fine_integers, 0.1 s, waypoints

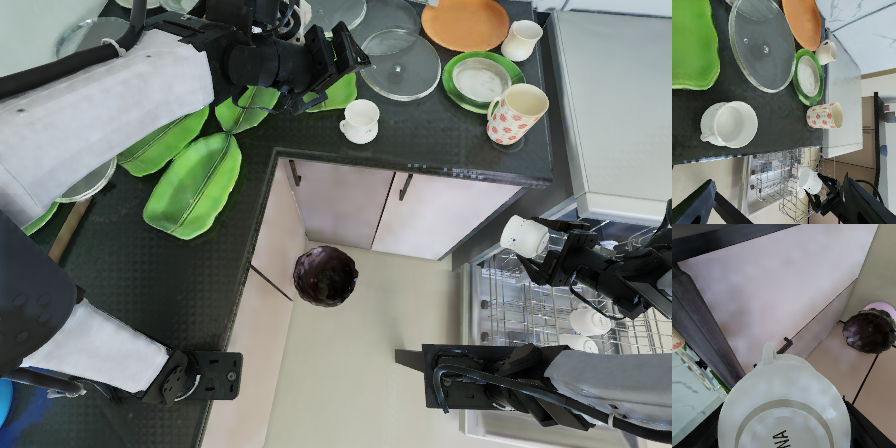R 249 -370 -13, 65 31 -69, -75 13 -65, 75. L 442 2 191, 46 -66 -59, -4 -69 73, 92. Camera 54 -3 553, 36 2 -93, 2 -100 -1
24896,-37035,-1286,-16582,16770,-3325,7541,44167,247,19129,22620,1910,5809,9166

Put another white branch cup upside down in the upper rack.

19818,-47401,-4724,-17910,19160,-4198,7116,46318,-1566,16776,26058,-2217,6942,9166
